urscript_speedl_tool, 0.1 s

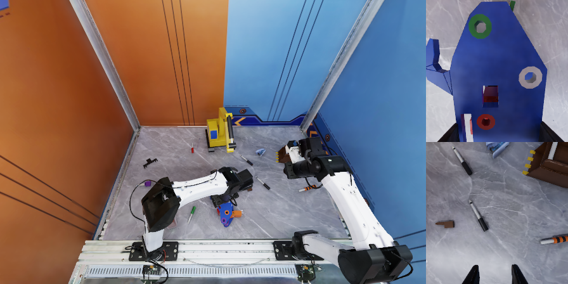R 327 656 396, -6 88 47, 99 0 14, 30. L 41 787 327, -9 98 19, 91 0 42, 71. Camera 874, 0 76 65, 100 0 0

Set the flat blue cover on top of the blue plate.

speedl(in_tool([0.000, 0.000, 0.000, 0.00, 0.00, 0.00]), a=5) # right
rq_move(173) # right
speedl(in_tool([-0.001, 0.040, 0.013, 0.00, 0.00, 0.00]), a=5) # left
rq_move(177) # left
